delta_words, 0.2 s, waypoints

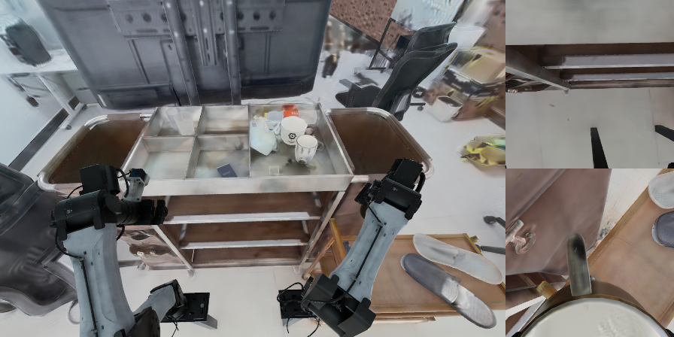R 385 552 323, 43 82 37, 66 0 -75, 80. L -318 532 299, 0 87 49, 100 0 0, 93. Camera 958, -1 75 66, 100 2 0

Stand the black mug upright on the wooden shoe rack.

R right 28 down 31 away 7 tipnear 1 cw 3 tipleft 1 close 28 L left 1 down 1 near 3 tipaway 0 open 1
